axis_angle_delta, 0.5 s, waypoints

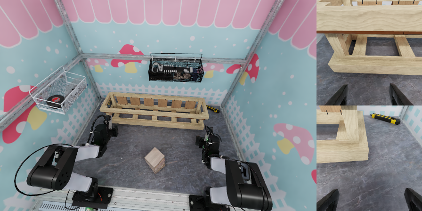R 355 -340 70, 87 -17 -47, -13 -99 10, 94. L 383 298 104, 93 4 -36, 4 -100 -1, 57. Camera -105 -41 824, 70 4 -72, 7 -100 1

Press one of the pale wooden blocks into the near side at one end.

right position: -9.6 13.0 4.6; rotation: 0.46 0.80 -0.39 40.1
left position: -1.4 -9.9 6.6; rotation: 0.08 0.15 -0.99 39.0; gripper: 5.7
